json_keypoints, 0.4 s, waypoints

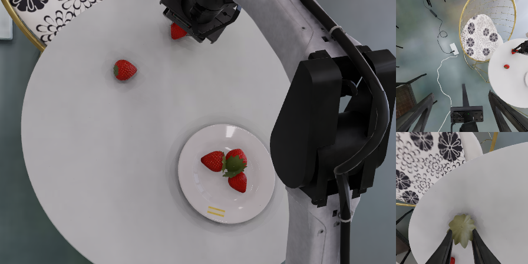R 436 -43 25, 17 10 -98, -22 -97 -14, 27. L 269 345 320, 49 -2 -87, -3 -100 0, 92. Camera -14 -7 700, 38 -15 -91, 27 -93 26
{"right": {"points": [416.3, -54.9, 142.5, 441.7, -20.0, 28.1, 431.2, -65.8, 21.6]}, "left": {"points": [210.3, 347.1, 424.9, 267.4, 288.9, 320.6, 270.8, 400.6, 320.0]}}

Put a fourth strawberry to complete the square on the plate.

{"right": {"points": [374.6, -75.9, 215.7, 410.2, -35.2, 106.0, 400.1, -80.1, 96.2]}, "left": {"points": [210.3, 347.1, 425.1, 267.5, 288.8, 320.8, 270.9, 400.6, 320.2]}}
